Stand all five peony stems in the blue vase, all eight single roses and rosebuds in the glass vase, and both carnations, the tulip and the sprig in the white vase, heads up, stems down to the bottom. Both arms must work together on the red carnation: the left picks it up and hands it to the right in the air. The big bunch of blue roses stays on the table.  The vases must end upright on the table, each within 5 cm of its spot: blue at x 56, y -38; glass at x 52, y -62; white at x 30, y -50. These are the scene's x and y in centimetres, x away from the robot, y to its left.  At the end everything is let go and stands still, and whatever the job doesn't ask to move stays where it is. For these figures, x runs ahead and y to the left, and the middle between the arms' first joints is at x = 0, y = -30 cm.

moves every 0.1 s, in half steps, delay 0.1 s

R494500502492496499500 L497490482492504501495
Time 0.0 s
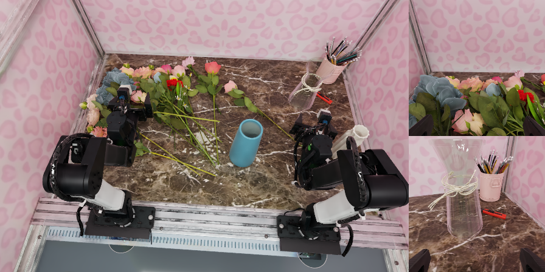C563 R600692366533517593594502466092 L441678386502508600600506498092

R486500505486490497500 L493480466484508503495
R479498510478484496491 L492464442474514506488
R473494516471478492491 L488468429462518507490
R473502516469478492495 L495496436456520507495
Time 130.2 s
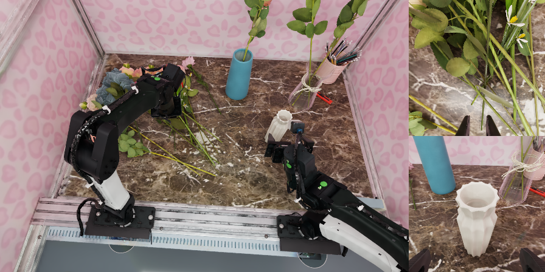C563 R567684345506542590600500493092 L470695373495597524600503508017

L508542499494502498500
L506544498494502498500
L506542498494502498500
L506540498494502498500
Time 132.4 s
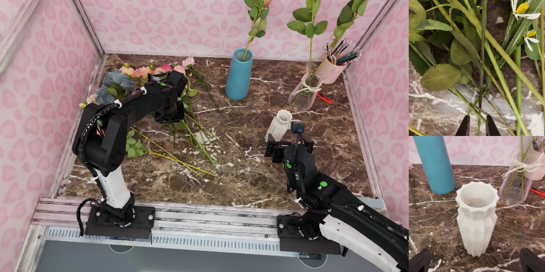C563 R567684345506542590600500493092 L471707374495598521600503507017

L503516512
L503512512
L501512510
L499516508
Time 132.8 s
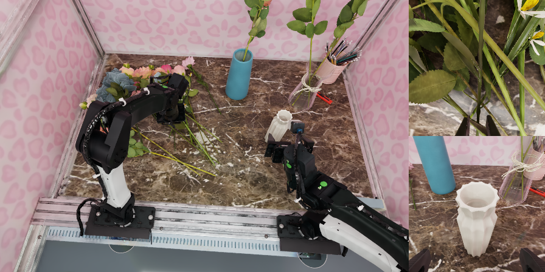C563 R567684345506542590600500493092 L472710375496597522600503507017

L498516506
L497516508
L497514508
L496510506
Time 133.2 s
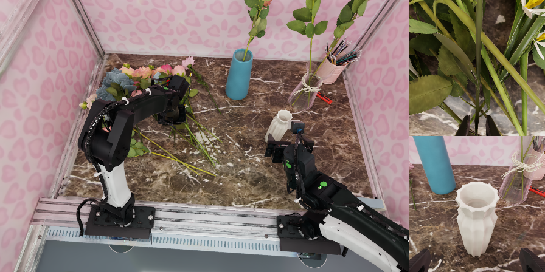C563 R567684345506542590600500493092 L472713376496597522600503507017

L496504504
L496500504
L496500504
L496500502
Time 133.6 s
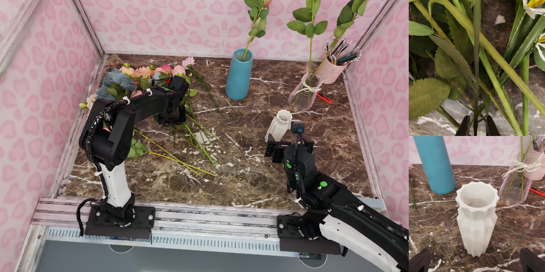C563 R567684345506542590600500493092 L472713376496597522600503506017

L496500502
hold
L498500500500500500483
L500500500500500500483
L500500500500500500495
hold
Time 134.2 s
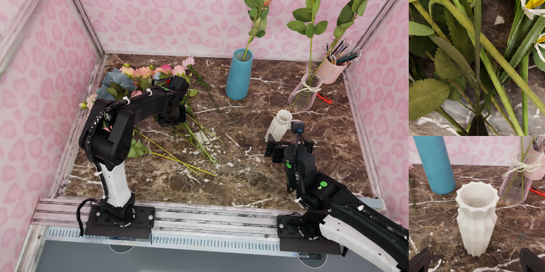C563 R567684345506542590600500493092 L472713376496597522600503506000

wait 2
L499494512
L498488524
L495478544
L493466563
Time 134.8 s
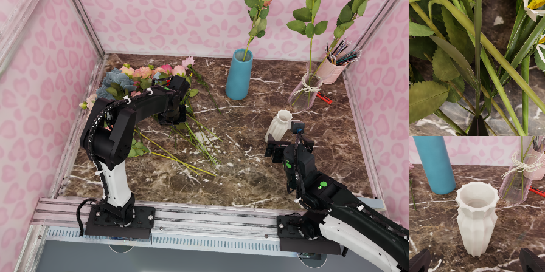C563 R567684345506542590600500493092 L472713378496598522600503506000

L489458569
L487456567
L488454557
L488452551
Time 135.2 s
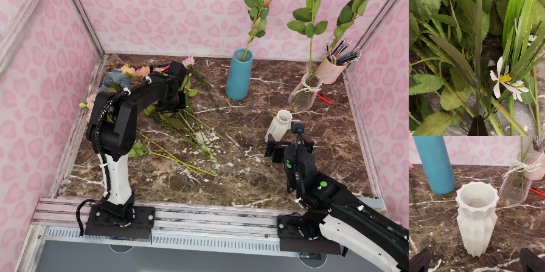C563 R567684345506542590600500493092 L472708389497597524600502507000

L488440527500506502500
L487428507504508502500
L487410491510514501500
L491380491518518501500
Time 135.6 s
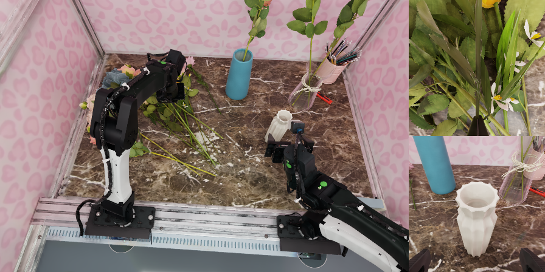C563 R567684345506542590600500493092 L471703394496597524600503504000

L494342504532528496500
L499326512538536495500
L499334516538540495500
L499350514536540495500
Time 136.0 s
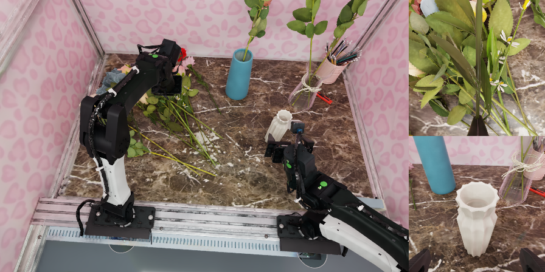C563 R567684345506542590600500493092 L471686394501594535600502490000

L499382508528532496500
L500404502522526496500
L502428500516518497500
L500442500512510497500
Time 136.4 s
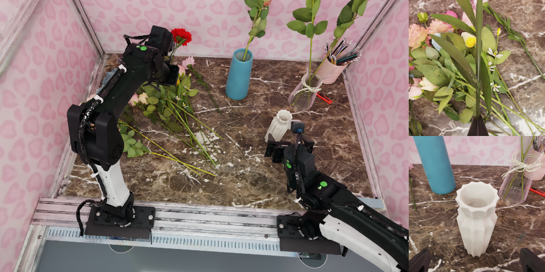C563 R567684345506542590600500493092 L471673396508590544597503476000

L498450498512506497500
L496450500512502495500
L496452500512500495500
L496452500512500495500
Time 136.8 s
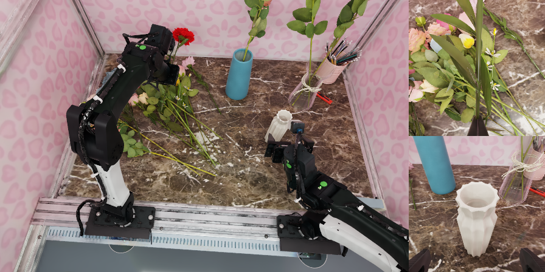C563 R567684345506542590600500493092 L471672396509590544596504472000

L496456502512500495500
L498466502508500495500
L500484502
hold
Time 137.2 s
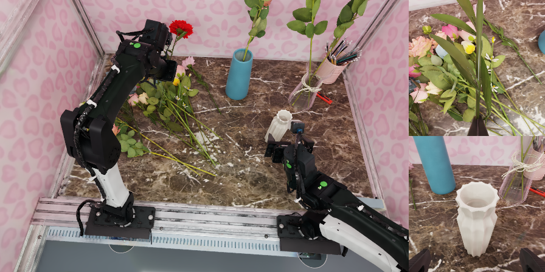C563 R567684345506542590600500493092 L471666396511587548596503472000

L502510500
L500512500
L500510500
L500510500
L500510500
L500510500
L500510500
L500510500
L500510500
L500508500
L500508500
L500508500
L500508500
L500508500
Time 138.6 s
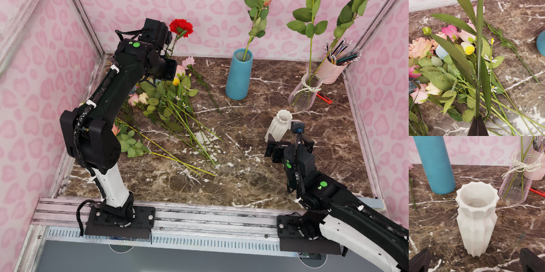C563 R567684345506542590600500493092 L471665396511587548596503472000

L500506500
hold
hold
hold
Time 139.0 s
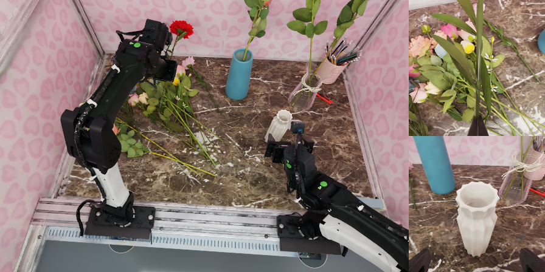C563 R567684345506542590600500493092 L471666396511587547596503472000

hold
R488478501502492504500 L514496495508504495500
R476458500502486506500 L525494490513510489500
R462432499507478508500 L541484485523514482500
R450414500509472509500 L553454486534518475500
R448418498507468508500 L562432491542520473500
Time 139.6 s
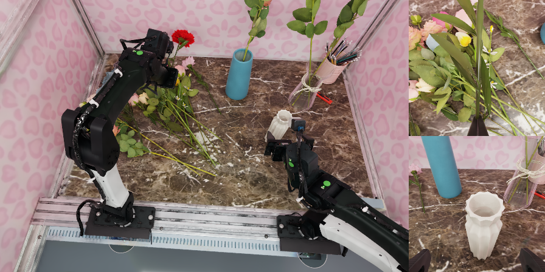C563 R563676345498539592600505500092 L473674393515587546595499470000

R446424496504466504500 L570428495544522471500
R445424494504466504500 L570434497544524471500
R443426494504466504500 L566442495540524473500
R442424501506464506500 L568440493542524471500
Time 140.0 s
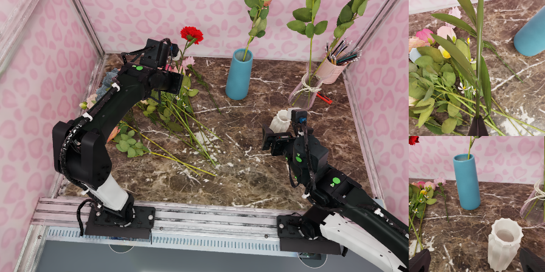C563 R557664345485536592599509512092 L480671390528579555592494462000

R438426507506462506500 L571434490544524469500
R440438509506464504500 L567430491544522469500
R439438519508462505489 L571426490546524468500
R436436525511460507489 L573424490548524466500
